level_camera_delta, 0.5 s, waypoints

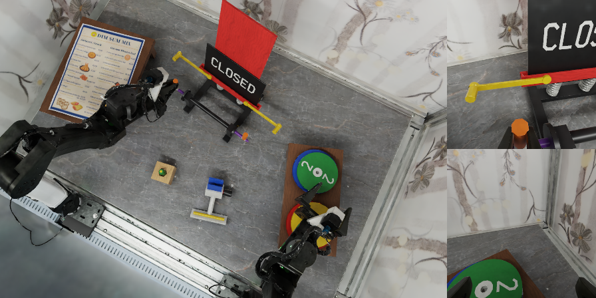R 278 849 21, 66 7 75, 75 4 -66, 95. L -154 903 355, 69 34 64, 68 0 -73, 14. Camera 1022, -1 98 18, 100 1 0

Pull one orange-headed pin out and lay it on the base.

L498478498500500500486
